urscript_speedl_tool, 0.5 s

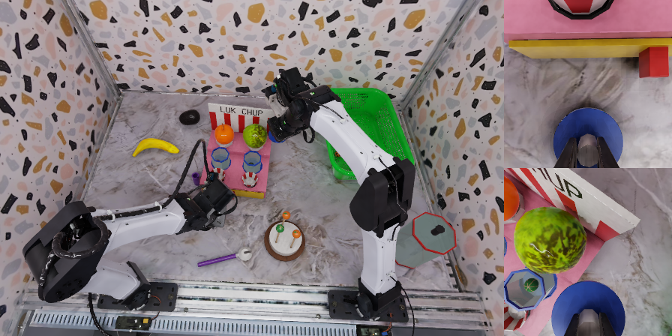R 93 668 538, -19 91 37, 88 -1 47, 14. L -104 813 345, 6 89 45, 99 0 -13, 16. Camera 843, 2 85 53, 100 -2 0

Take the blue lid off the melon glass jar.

speedl(in_tool([-0.059, 0.072, 0.107, -0.07, 0.03, 0.10]), a=5) # right
rq_move(235) # right
speedl(in_tool([0.000, 0.000, 0.000, 0.00, 0.00, 0.00]), a=5) # left
rq_move(230) # left
